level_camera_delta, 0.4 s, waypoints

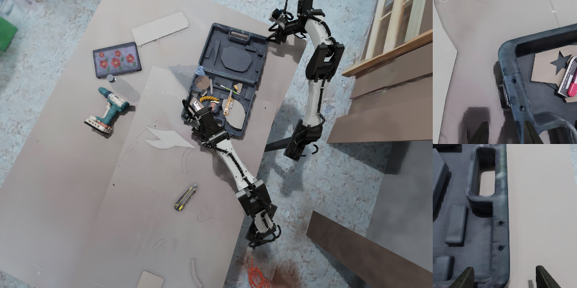R 283 898 669, -74 65 19, 30 6 95, 56. L -97 861 173, -50 81 32, 52 -1 85, 31. Camera 938, 0 100 9, 100 0 0

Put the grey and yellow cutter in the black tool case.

R499500499499500501499 L490481433498465498499
